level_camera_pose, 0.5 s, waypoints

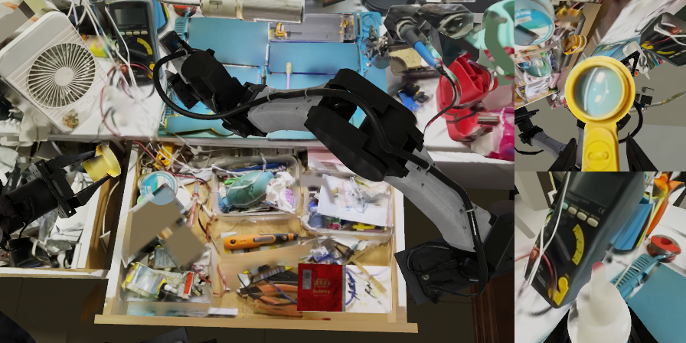R -236 821 488, -63 39 67, 72 -2 69, 44. L -347 741 251, 67 41 62, -42 -48 77, 44. Camera 863, -9 95 30, 100 9 0
R441705372437539567572498569044 L413685313567541562458452577044

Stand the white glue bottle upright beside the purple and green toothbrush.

R463687357453534582586495551038 L413686313566542562458452577000
